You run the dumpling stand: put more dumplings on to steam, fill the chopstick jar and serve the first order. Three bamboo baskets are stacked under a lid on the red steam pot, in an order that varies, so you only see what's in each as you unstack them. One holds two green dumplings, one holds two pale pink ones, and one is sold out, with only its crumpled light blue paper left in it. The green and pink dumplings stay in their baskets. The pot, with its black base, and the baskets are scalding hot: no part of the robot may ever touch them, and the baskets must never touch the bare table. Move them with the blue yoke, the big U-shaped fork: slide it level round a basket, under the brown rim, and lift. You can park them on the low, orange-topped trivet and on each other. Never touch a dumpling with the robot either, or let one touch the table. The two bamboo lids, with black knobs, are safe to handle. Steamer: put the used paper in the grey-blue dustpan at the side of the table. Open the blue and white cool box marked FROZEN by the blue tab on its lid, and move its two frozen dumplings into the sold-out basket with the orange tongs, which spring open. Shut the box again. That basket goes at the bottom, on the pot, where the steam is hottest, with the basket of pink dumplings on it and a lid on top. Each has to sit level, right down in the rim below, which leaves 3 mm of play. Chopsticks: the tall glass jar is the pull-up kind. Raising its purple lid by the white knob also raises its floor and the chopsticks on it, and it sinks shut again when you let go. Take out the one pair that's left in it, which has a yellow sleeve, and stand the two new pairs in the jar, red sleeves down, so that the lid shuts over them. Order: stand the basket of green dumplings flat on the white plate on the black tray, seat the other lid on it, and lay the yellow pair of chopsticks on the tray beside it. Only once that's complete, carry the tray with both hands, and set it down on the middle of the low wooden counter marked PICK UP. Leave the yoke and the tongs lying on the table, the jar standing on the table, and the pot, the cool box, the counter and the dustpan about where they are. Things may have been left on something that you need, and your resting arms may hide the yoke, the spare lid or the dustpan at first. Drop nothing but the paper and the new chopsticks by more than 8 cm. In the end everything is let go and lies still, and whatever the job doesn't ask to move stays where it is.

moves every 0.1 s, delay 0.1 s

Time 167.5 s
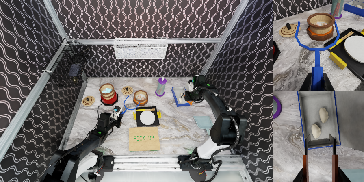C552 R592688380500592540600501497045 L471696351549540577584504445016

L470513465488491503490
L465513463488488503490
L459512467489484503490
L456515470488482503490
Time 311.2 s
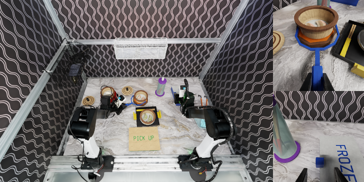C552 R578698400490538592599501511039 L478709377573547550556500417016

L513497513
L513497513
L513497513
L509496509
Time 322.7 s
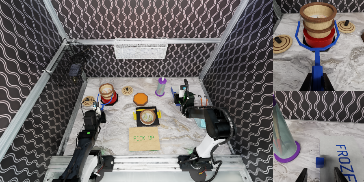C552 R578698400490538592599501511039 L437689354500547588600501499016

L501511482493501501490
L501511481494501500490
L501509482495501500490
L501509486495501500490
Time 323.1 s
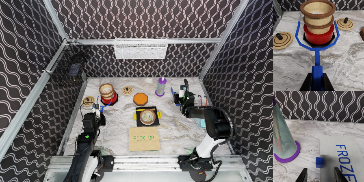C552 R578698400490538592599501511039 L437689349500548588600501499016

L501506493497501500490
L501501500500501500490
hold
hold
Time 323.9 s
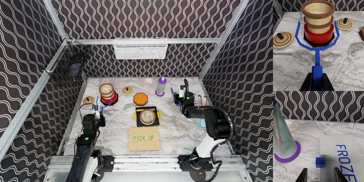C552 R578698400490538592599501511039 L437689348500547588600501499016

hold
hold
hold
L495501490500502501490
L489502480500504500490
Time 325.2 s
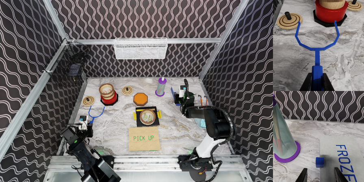C552 R578698400490538592599501511039 L418704335511553584599497490016

L497507502511520505490
L493510501509517503490
L493508501507514501490
L498502503508511502490
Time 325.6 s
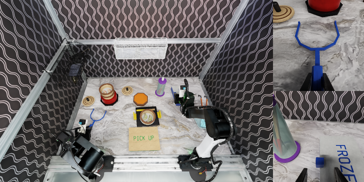C552 R578698400490538592599501511039 L415713334522552582597497476016

L502500504508509502490
L507502503507507499490
L508503502505505496490
L509503500504503494490
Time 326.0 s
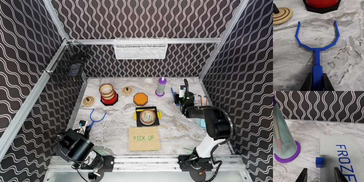C552 R578698400490538592599501511039 L412716335524551583595506469016

L511502499503503493490
L512504498502502492490
L513506497500502492490
L513508497500502492490
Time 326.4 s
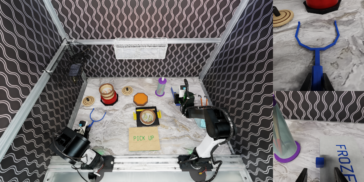C552 R578698400490538592599501511039 L411717336524548584594509468016

L513507496499501492490
L513506495498501491490
L513506495497501492490
L513506494496501491490
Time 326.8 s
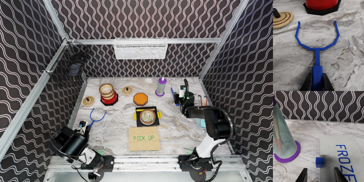C552 R578698400490538592599501511039 L411717336525546585594510468016

L513506494496501491490
L513505494496501491490
L513505494496501492529
L511504495497500493529
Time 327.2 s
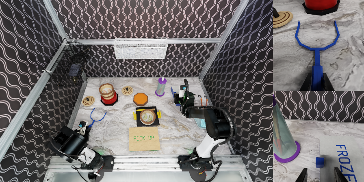C552 R578698400490538592599501511039 L412718336526546585594508467018

L508504496497500494523
L506502498498500496500
L503501499
hold
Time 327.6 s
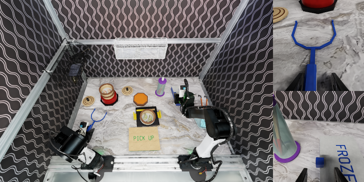C552 R578698400490538592599501511039 L414719335528547584594502467044

hold
hold
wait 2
L497488499
L496477498501500499500
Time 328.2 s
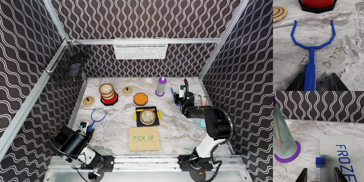C552 R578698400490538592599501511039 L415719334529547584594501467044

L491462504501498501500
L486452510501497502500
L487461522498493500500
L488475532495489497500
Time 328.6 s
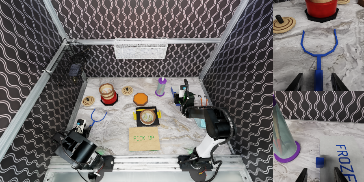C552 R578698400490538592599501511039 L411708336525546585595506469044

L488488537492485495500
L478494542493481498500
L470496546495478501500
L466496550497478503500
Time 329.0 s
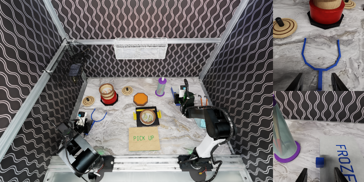C552 R578698400490538592599501511039 L413706346523552582597497475044

L463497553498478505500
L461495554500478506500
L462494553501479507500
L463491554502479507500
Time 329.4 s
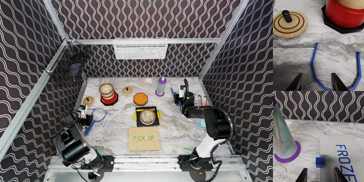C552 R578698400490538592599501511039 L409711358512561579599493490044

L465487555503480508500
L466484556503481508500
L469481551504483507500
L472479545504485506500
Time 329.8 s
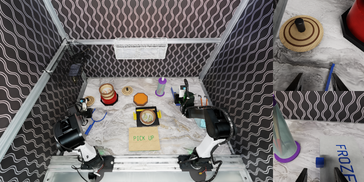C552 R578698400490538592599501511039 L403713372499565576600496505044

L476480538504487505500
L480482531503489505500
L484486525502491504500
L486487520502493504500
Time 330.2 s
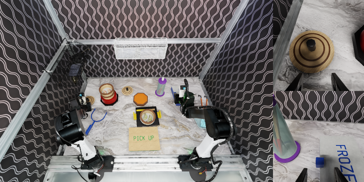C552 R578698400490538592599501511039 L399710382490564576599498514044

L487487519503494503500
L488486519503495504500
L489485519503495504500
L490484519503495504500
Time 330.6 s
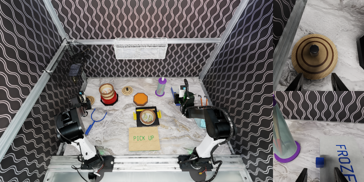C552 R578698400490538592599501511039 L397710385488566574598499518044

L489485519504495504500
L489486517504496503500
L490487514504497503500
L491487512504497503500
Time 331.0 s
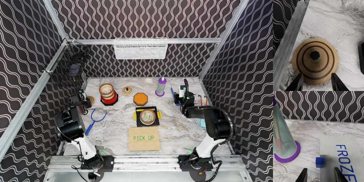C552 R578698400490538592599501511039 L397709387486566574598499519044

L492486511504497504500
L492486511504498504500
L492486512505498504500
L493487511505498504500
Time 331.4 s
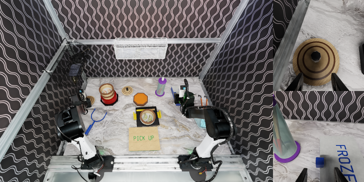C552 R578698400490538592599501511039 L396709388485566573598499520044

L495492507503499503500
L497495505503499502500
L498496504
L499497502
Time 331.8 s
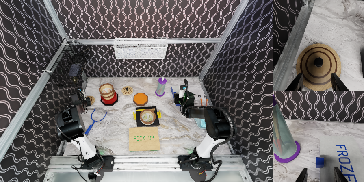C552 R578698400490538592599501511039 L395707389482564575598501522044

hold
hold
hold
hold
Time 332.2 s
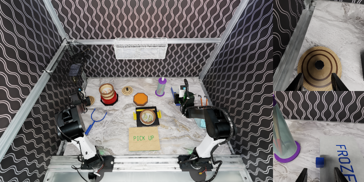C552 R578698400490538592599501511039 L394706390482563576598502522044

L501502499
L501502499
L501502499
L501502499
L501502499
L501502499
L501502499
L501502499
L501502499
L501501499
L501502499
L500508506
L500514514
L499518518
L496512520
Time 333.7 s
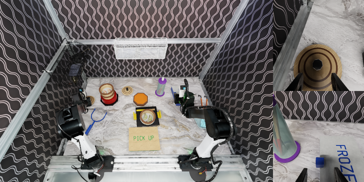C552 R578698400490538592599501511039 L395711391483565574598501521044

L493499518505499502500
L492493517506499503500
L492493517505499503500
L493494515504499503500
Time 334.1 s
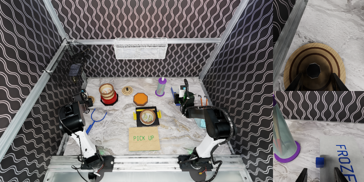C552 R578698400490538592599501511039 L395716394484566574598500521044

L494496514504499502500
L495498511502499502500
L495500510
L496498505
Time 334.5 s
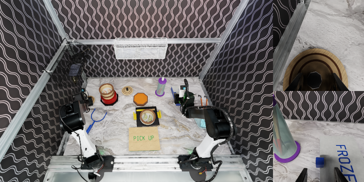C552 R578698400490538592599501511039 L394716397483563576598501521044

L497496500500500500500
L497497499
L497497499
L498497499
L499497499
L499497499499500500467
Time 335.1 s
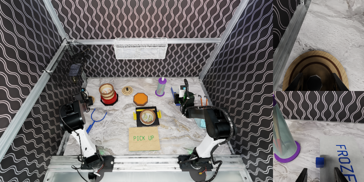C552 R578698400490538592599501511039 L394716398483563576598501521044

L499497499499500500467
L500497500499500500482
L500497500499500500493
L500497500500500500493
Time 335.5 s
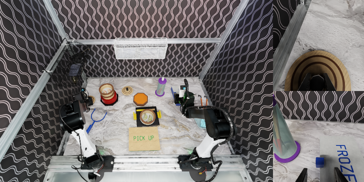C552 R578698400490538592599501511039 L394716398483563576598501521019

L500497499500500500493
L500498499
L500498499
L500498500
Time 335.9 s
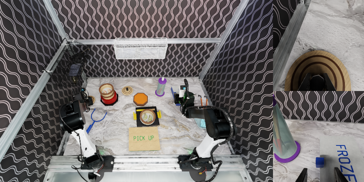C552 R578698400490538592599501511039 L394716397483564575598501521019

L499498500
L499498500
L499498501
L499498501
L499498501
L499498501
L499498501
L499498501
L499498501
L500498501
L499498501
hold
hold
L499498501
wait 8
L501490494
L502481486499500500490
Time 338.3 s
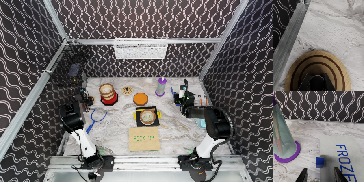C552 R578698400490538592599501511039 L394716397483564575598501521019

L503477473
L503483462498501499490
L505500452496503498490
L507512448494504498490
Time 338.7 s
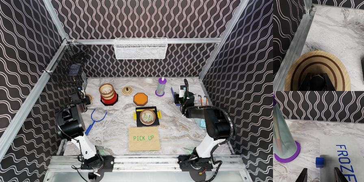C552 R578698400490538592599501511039 L393704391481560578597502522018

L510516453494504498490
L515509457495505498490
L518501459496506499490
L518498462497506499490
